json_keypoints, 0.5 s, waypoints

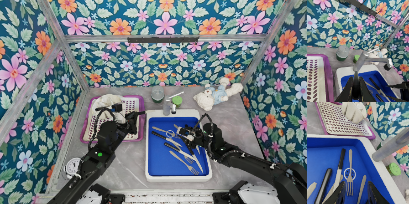R 289 -73 142, 59 69 -43, 80 -40 45, 35. L 311 150 284, 88 -47 -13, -39 -84 37, 10. Camera -109 70 892, 63 0 -78, -1 -100 -1
{"right": {"points": [219.0, -155.7, 193.2, 267.5, -62.2, 129.5, 311.4, -84.4, 154.1]}, "left": {"points": [205.8, 206.4, 299.4, 304.9, 137.7, 289.6, 316.8, 163.1, 278.5]}}

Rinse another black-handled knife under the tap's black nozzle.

{"right": {"points": [212.3, -159.1, 199.3, 263.1, -75.4, 125.2, 304.3, -103.3, 140.1]}, "left": {"points": [222.0, 235.1, 350.5, 331.5, 193.3, 322.7, 335.3, 212.0, 316.7]}}
